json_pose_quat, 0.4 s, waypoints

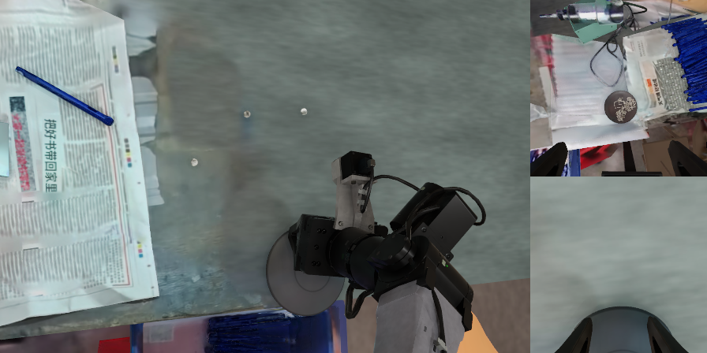R 410 -509 23, 24 0 -97, 4 -100 1, 54. L 276 295 309, 45 0 -90, 0 -100 0, 92. Camera 333 -144 715, 19 -38 -91, 10 -91 40
{"right": {"position": [0.410, -0.509, 0.023], "rotation": [0.002, 0.992, 0.021, 0.123], "gripper": 0.054}, "left": {"position": [0.276, 0.295, 0.309], "rotation": [0.000, -0.973, -0.002, -0.229], "gripper": 0.092}}

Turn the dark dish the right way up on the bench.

{"right": {"position": [0.403, -0.506, 0.018], "rotation": [-0.005, 0.993, 0.020, 0.115], "gripper": 0.053}}
